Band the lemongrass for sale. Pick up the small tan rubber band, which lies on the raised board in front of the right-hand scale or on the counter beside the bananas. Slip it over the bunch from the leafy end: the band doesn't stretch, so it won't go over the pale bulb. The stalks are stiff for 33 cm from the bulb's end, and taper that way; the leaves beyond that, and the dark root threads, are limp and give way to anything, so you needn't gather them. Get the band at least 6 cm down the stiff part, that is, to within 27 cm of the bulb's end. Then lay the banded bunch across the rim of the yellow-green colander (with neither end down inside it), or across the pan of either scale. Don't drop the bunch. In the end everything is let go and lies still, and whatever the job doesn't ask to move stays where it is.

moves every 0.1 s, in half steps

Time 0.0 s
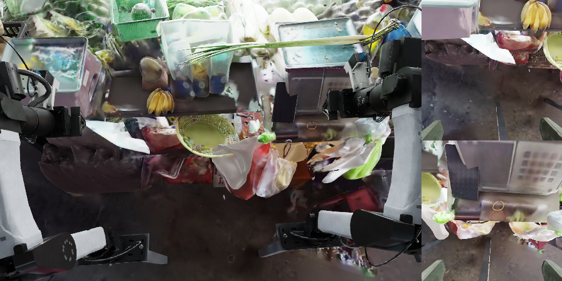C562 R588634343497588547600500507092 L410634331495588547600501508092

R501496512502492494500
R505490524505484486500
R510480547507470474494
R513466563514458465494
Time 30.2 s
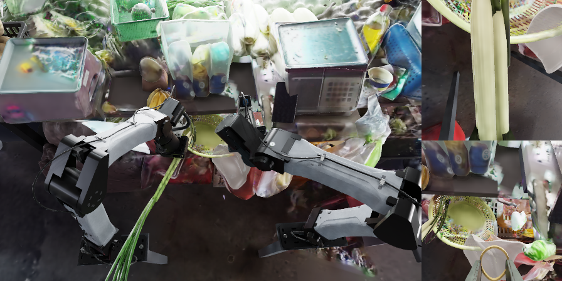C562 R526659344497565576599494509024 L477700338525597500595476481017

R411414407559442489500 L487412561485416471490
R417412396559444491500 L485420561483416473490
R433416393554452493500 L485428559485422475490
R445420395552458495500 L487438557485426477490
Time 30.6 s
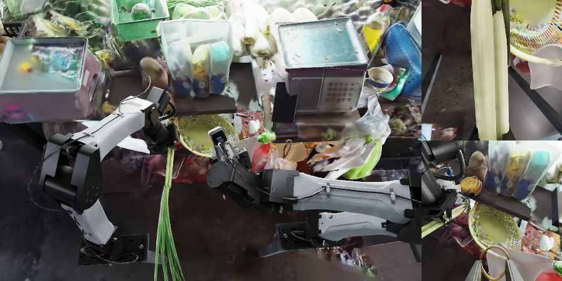C562 R506652322465541584588483545024 L469695343529596498592472528017

R460426414544468498500 L491446552487436479490
R472432426538474498500 L496450548489444479490
R486440451528484499500 L504450546497458482490
R492444466522490503500 L508450544501466484490
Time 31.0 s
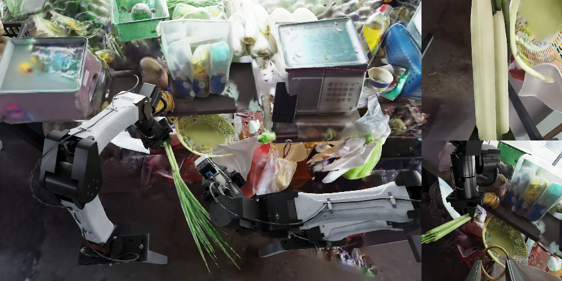C562 R499648310452528583578472555024 L465694345532595495581475553017

R501448484514496507500 L512450541507478484490
R504452494510500508500 L514452539511484485490
R506456500505502510500 L514452539513488487490
R504456500503500512500 L514452537513490487490
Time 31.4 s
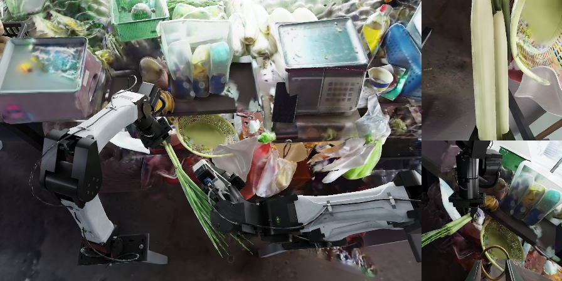C562 R499647308451526583577467555024 L465694345533594495578476557017

R502456500503500512500 L514454537513492487490
R502456500501500514500 L514454537515492487490
R502462500501500512500 L513460529510494491490
R498472498500500508500 L509470518508496492490
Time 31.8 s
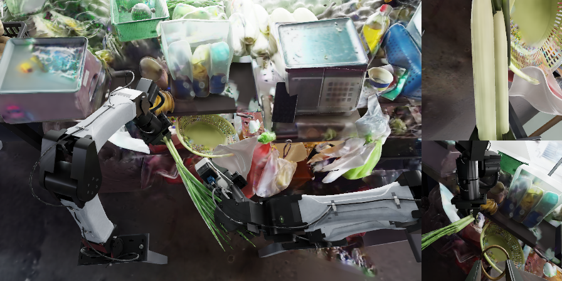C562 R500644308450523584578470555024 L467690348536593498576472559017

R496478498500500506500 L505478514508498496490
R496482500 L502486506
R498490500 L500488504
R500496500 L500488504
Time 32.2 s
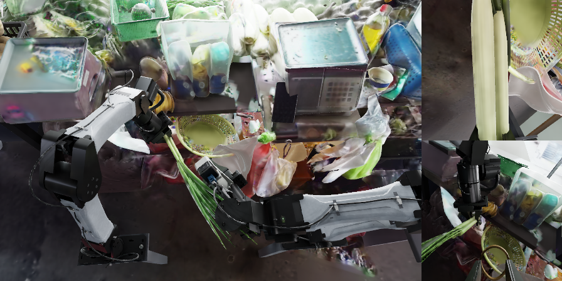C562 R499642308450522584579471555024 L467689349537593499575470559016

L500490504
L500494502
hold
hold
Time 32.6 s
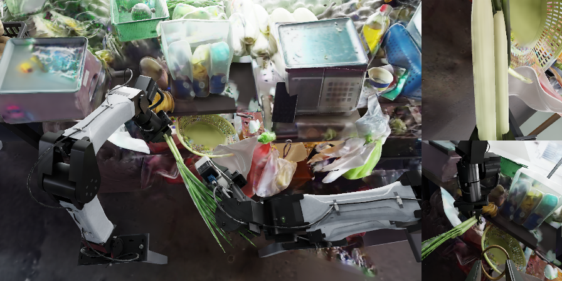C562 R499642308450522584579471555024 L467688350538593501575469559016

hold
R488498493502498500500
R475498487
R453496476504494502500
R435502469504492500500
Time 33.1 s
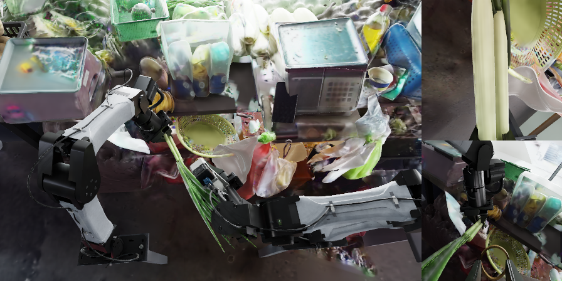C562 R495640306447520583578473556024 L467688350538593501575469559016

R435518481506492496500
R438528495506492496500
R455536512504494494500
R469542520502496490500
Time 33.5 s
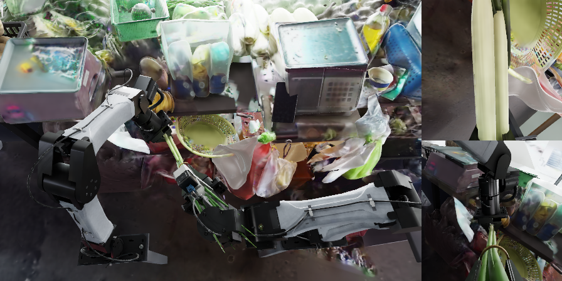C562 R487641304444517581577474558024 L467688350538593501575469559016

R481540521501496490500
R485538515501496490500
R488536507500496492500
R492536506501496490500
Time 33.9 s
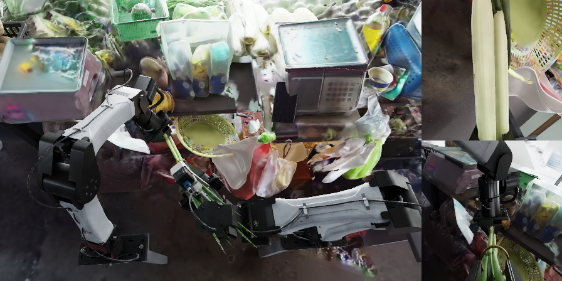C562 R485641306444516581577474558024 L467688350537593501575469559016

R494536506501496490500
R496536506501496490500
R496536506500498492500
R496536504498498492500
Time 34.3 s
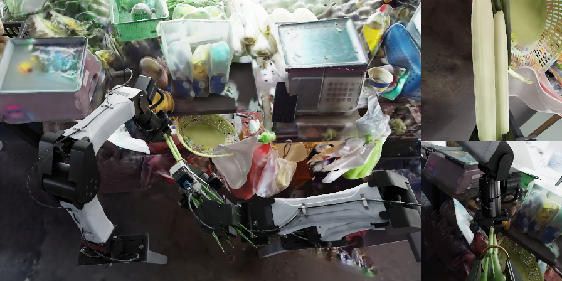C562 R485642306444516581577474558024 L467688350537593501575469559016

R496534504499498490500
R498522502498498494500
R500514500
R500508500
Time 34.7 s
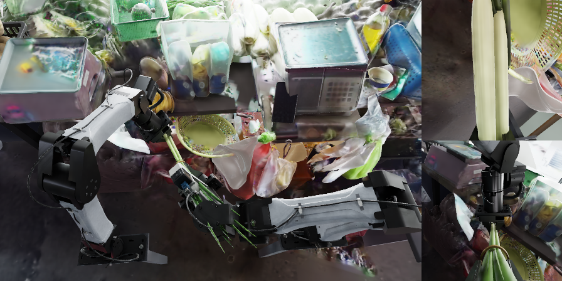C562 R484645307444519580575471559024 L467688350537593501575469559016

hold
hold
hold
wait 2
R500504506
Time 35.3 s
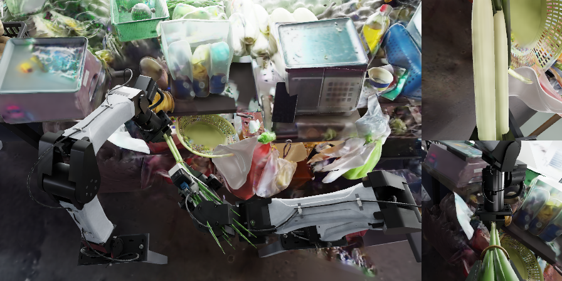C562 R484646307444519580575471559024 L467688350537593501575469559016

R499508510
R497514514
R495512512
R493510512
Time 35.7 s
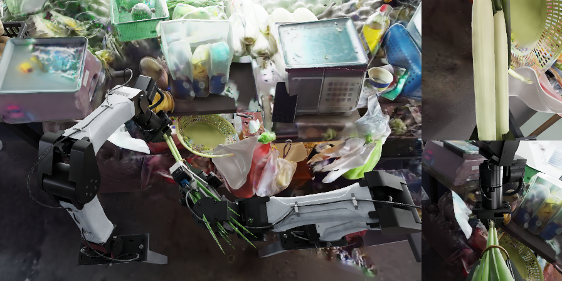C562 R484649309445520581576471559024 L467688350537593501575469559016

R491510512
R491508512
R492506510
R492504508
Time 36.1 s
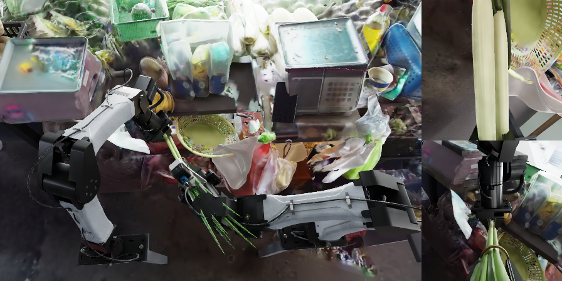C562 R483651311445520581576471559024 L467688350537593501575469559016

R492502506
R494504508
R492504508
R492504508
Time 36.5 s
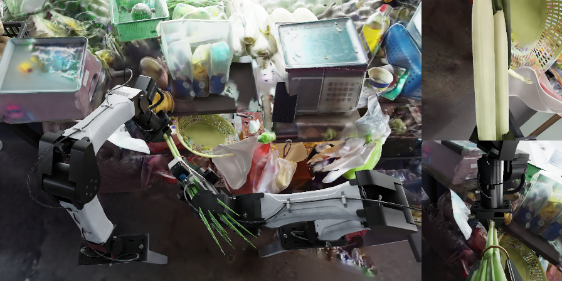C562 R482652313445520581576471559024 L467688350537593501575469559016

R492504508
R492506510
R491506512
R492506510
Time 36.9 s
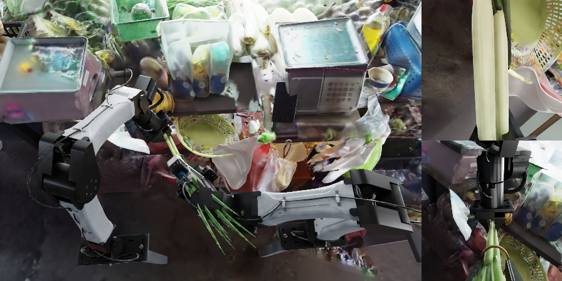C562 R481653315445520581576471559024 L467688350537593501575469559016

R492506508
R494502504
R496500502
R498496500
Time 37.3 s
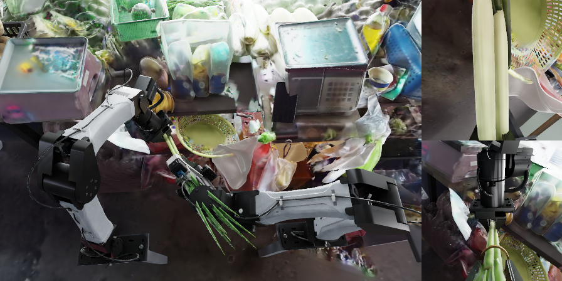C562 R481655316444520581575471559024 L467688350537593501575469559016

R498494500
R498494500
R498494500
R498494500
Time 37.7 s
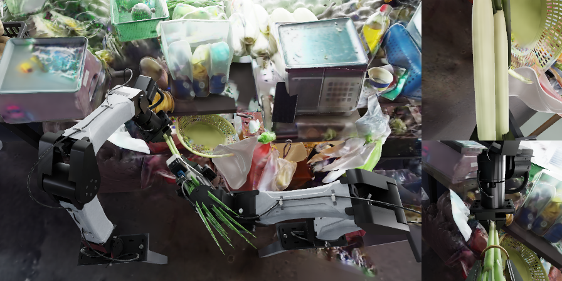C562 R481654316444520581575471559024 L467688350537593501575469559016

hold
hold
R496502504504500502500
R492506510508500504500
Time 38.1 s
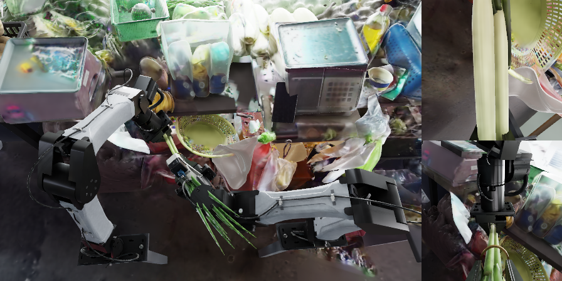C562 R480653316443517581576473559024 L467688350537593501575469559016

R489518515510500502500
R491526522512498501500
R491530526514496501500
R489532529516494501500
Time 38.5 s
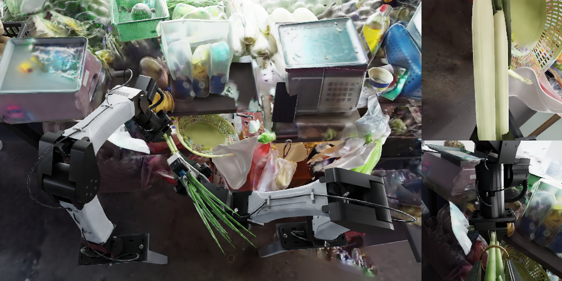C562 R478656320441507581577475558024 L467688350537593501575469559016

R486534531516494501500
R484534533518494501500
R484532533516494501500
R484532535516494499500
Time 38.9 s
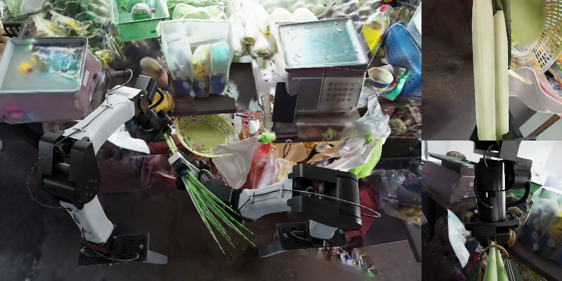C562 R476660324439498579577474558024 L467688350537593501574469559016

R484528531510496497500
R484526531506498494500
R485516525
R483506519
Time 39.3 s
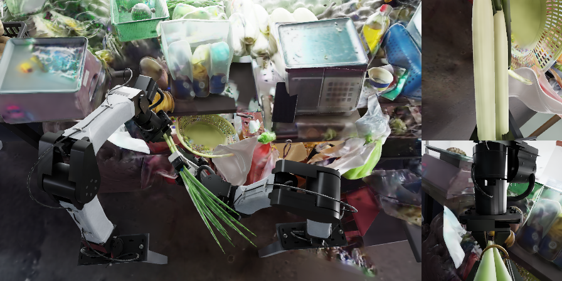C562 R475666329438496578576470558024 L467688350537593502575469559016

R483498513
R488496509
R490496507
R492494508
R492496508 L504498498
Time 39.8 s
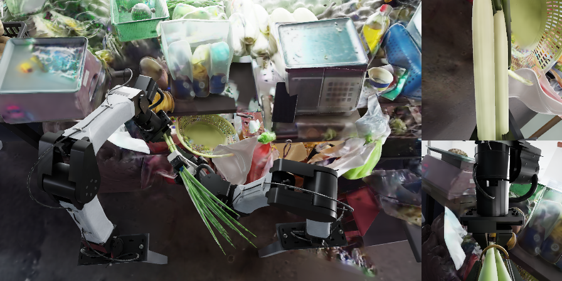C562 R474666330437495578575470559024 L467688350536593502575470559016

R492494508
R494496506
R498498504
R498498504
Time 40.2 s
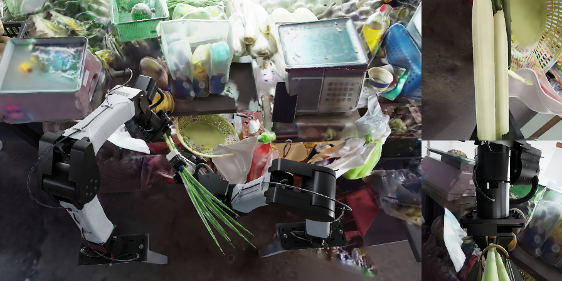C562 R473665330438495578575470558024 L467688350537593502575469559016

R498498504
hold
hold
hold
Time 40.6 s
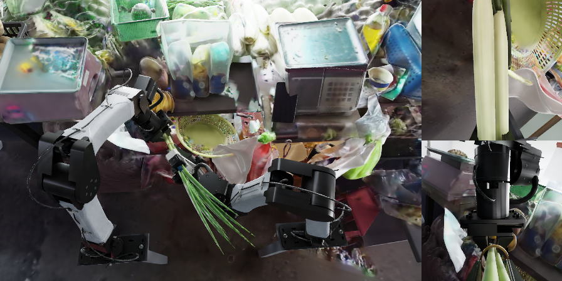C562 R473665330438495578575470558024 L466688350537593502575469559016

hold
R500500502500500502522
R500500502500500502522
R502504502500500500518
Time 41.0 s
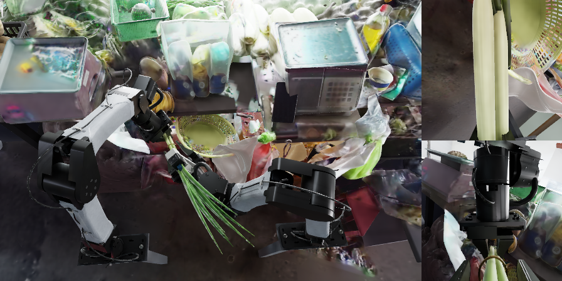C562 R472665331437494578576471559047 L467688350538593502574469559016

R502506500498500500507
R515500483
R526494463
R549478434
